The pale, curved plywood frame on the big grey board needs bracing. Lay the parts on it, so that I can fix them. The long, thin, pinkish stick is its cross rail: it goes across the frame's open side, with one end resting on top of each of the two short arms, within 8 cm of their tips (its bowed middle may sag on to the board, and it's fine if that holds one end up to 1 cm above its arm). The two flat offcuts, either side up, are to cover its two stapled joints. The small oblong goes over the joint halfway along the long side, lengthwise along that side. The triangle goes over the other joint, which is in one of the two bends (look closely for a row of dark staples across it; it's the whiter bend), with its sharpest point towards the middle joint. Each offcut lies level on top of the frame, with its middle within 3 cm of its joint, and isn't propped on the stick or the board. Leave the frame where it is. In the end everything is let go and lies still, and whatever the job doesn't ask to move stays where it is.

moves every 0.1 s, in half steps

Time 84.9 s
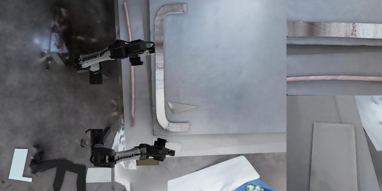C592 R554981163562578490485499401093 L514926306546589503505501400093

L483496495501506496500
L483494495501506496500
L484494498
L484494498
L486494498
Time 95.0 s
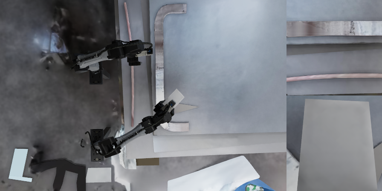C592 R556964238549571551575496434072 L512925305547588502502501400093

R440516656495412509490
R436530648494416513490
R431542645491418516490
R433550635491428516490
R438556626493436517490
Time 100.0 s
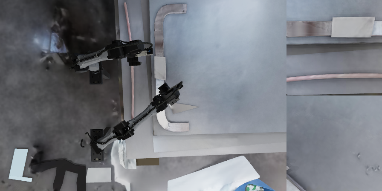C592 R563979254539587530559502419092 L512925305547588502502501400093

R569488372496596499500
R571496370499592498500
R570506382499578496500
R565522393499564498500
R547534420496546499500
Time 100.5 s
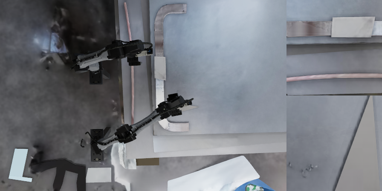C592 R574979234547588510518502402092 L512925305547588502502501400093

R531542440495532503500
R517532461493520502500
R511520474496514499500
R511510482497510497500
R511508484497510497500
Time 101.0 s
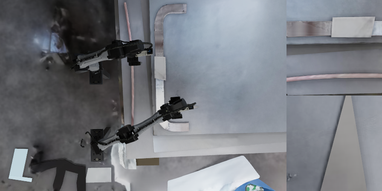C592 R576983230546589506511501401092 L512925305547588502502501400093

R511508484497508497500
R511508484495508496500
R510508486497508497500
R509508490497506497500
R506508493
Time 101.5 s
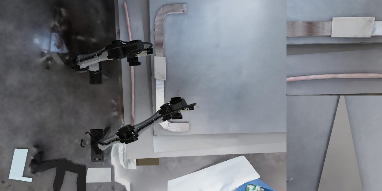C592 R577982229547588503507499400092 L512925305547588502502501400093

R504508495
R501508496
R499508498
R499506498
R498504499
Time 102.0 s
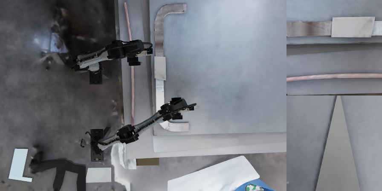C592 R577983228548588502506499400092 L512925305547588502502501400093

hold
hold
hold
R504506501502500501489
R508512502502500499489
R510528501503502497494
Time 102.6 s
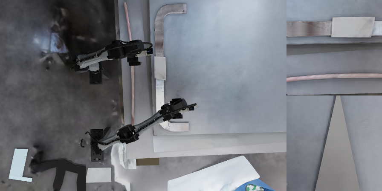C592 R578985228548588502506499400082 L512925305547588502502501400093

R510540501
R506544502
R508536502502502499500
R507524504
R507516504
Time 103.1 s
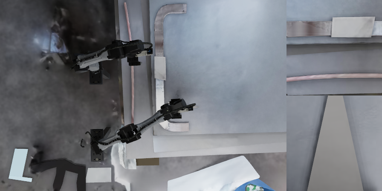C592 R578994227547588501505499400082 L512925305547588502502501400093

R503510503
R500508500500500500500
R495508496
R491508495
R491508495
R491508495
R491508495
R491508495
R491508495
R491508495
R491508495
R491508495
R491508495
R493508496499500504495
